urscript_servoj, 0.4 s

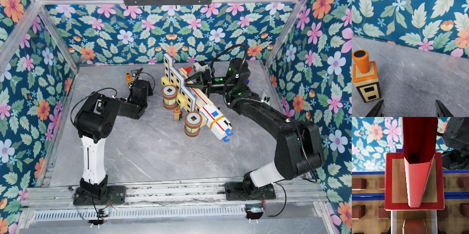R joints 18 84 59 28 -73 93, 300 -36 338, -3 100 -1, -3 -1 -100, 32. L joints -23 121 62 40 -27 -19, 528 159 96, 95 8 -32, 13 -98 15, 53. Camera -148 10 877, 51 -2 -86, -3 -100 1
servoj([0.3109, 1.4688, 1.0211, 0.4921, -1.2710, 1.6166]) # right
rq_move(169) # right
servoj([-0.4064, 2.1033, 1.0772, 0.6908, -0.4687, -0.3233]) # left
rq_move(113) # left

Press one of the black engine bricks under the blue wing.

servoj([0.3209, 1.4690, 1.0211, 0.5155, -1.2017, 1.6278]) # right
rq_move(255) # right
servoj([-0.4422, 2.2784, 1.1802, 0.6930, -0.8389, -0.3600]) # left
rq_move(114) # left
